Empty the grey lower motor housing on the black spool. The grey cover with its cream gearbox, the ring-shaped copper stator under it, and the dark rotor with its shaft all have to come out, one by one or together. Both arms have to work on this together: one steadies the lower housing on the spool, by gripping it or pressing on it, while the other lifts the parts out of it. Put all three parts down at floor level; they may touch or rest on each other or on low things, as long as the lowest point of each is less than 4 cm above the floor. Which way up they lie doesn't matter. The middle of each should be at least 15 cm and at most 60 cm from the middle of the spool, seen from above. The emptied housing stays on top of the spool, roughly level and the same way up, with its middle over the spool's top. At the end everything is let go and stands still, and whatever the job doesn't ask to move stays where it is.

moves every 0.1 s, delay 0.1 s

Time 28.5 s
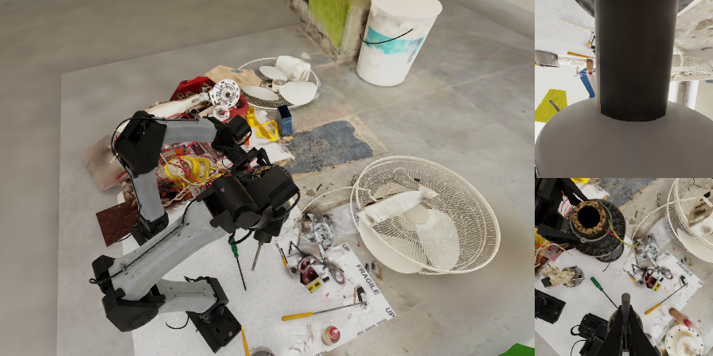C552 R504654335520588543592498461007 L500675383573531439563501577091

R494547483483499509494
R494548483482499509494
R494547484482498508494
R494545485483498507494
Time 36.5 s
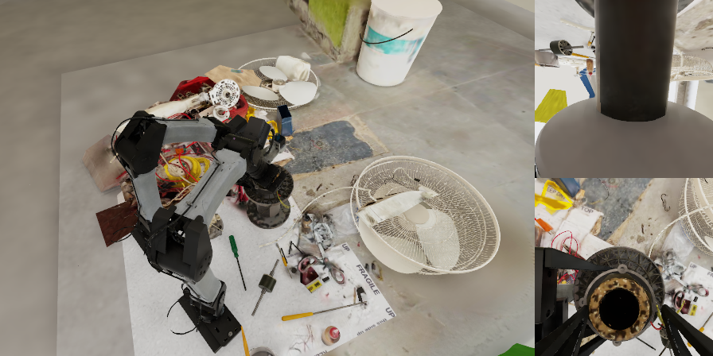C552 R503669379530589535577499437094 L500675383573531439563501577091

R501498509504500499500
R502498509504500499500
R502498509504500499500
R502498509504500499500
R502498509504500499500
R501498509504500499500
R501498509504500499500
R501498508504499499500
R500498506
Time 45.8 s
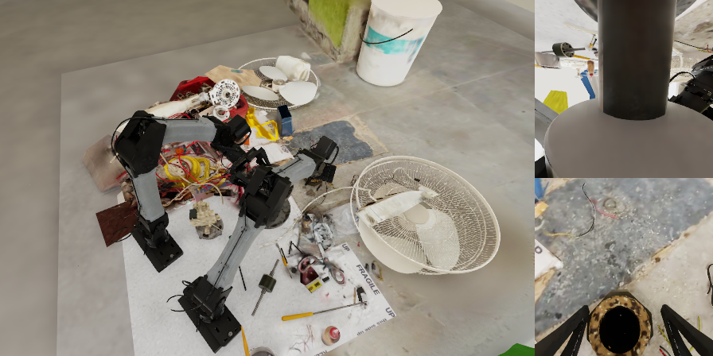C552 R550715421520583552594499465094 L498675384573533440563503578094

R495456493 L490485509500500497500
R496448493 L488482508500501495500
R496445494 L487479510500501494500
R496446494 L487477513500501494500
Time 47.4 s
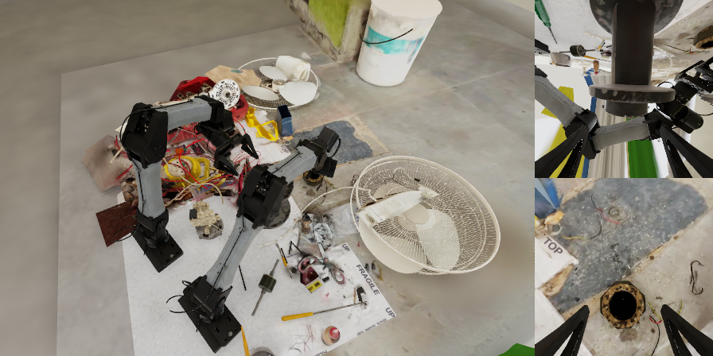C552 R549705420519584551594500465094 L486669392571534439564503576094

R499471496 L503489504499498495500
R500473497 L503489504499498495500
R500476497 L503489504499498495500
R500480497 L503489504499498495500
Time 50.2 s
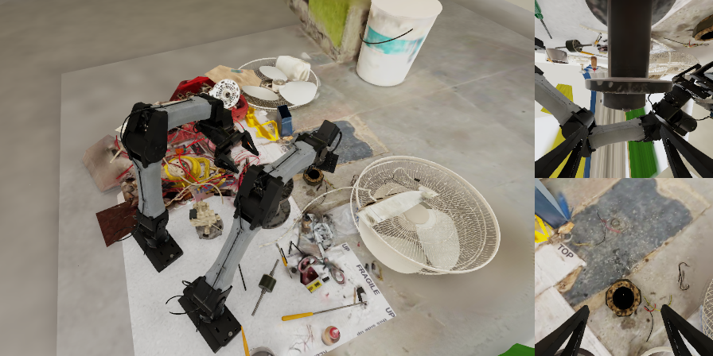C552 R549696419520583552594500465094 L487666393573531439564501577094

R501506500
R500506500
R500506500
R500506500
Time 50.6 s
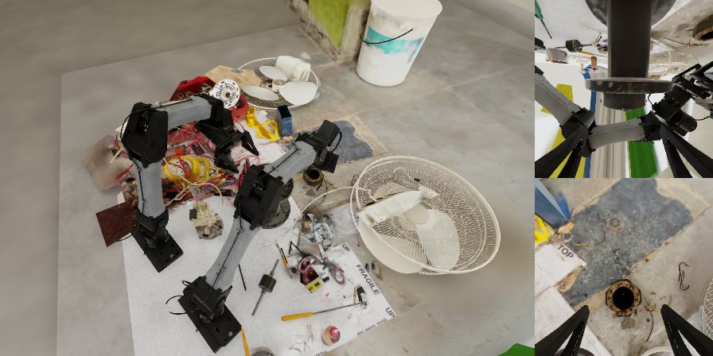C552 R549696419520583552593500465094 L487666393573531439564501577094

R501506500
R501506500
R501505500
R500505500
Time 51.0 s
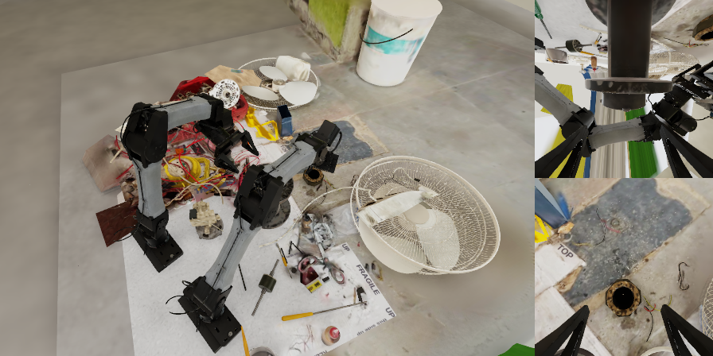C552 R549696419520583552593500464094 L487666393573531439564501577094

R500505500
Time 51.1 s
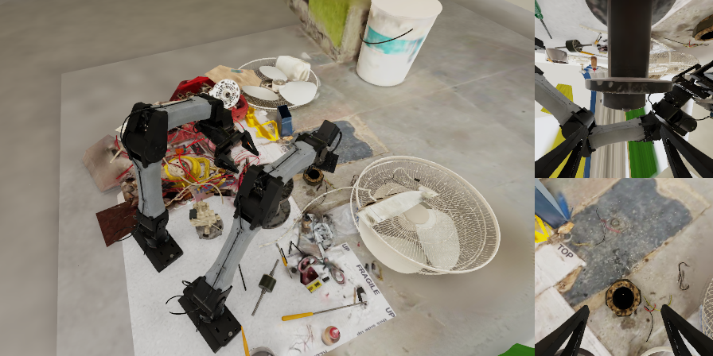C552 R549696419520583552593500464094 L487666393573531439564501577094

done
